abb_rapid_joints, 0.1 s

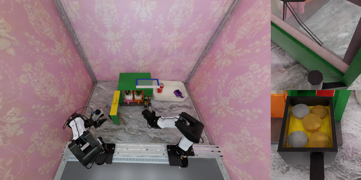R joints 52 98 39 14 40 31, 319 -74 58, 83 3 -56, 5 -100 3, 12. L joints 46 66 40 -72 59 100, 199 305 150, 56 -66 -51, -76 -65 1, 47. Camera -100 40 889, 63 2 -78, 2 -100 0
T_ROB_R: MoveAbsJ [51.9,98.4,39.5,14.0,39.7,31.2], vmax, fine, tool0;
T_ROB_R: g_MoveTo 11.8;
T_ROB_L: MoveAbsJ [46.3,66.2,39.8,-72.2,59.4,100.4], vmax, fine, tool0;
T_ROB_L: g_MoveTo 47.0;

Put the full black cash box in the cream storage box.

T_ROB_R: MoveAbsJ [57.4,92.4,35.7,8.0,43.6,37.8], vmax, fine, tool0;
T_ROB_R: g_MoveTo 0.0;
T_ROB_L: g_MoveTo 47.4;
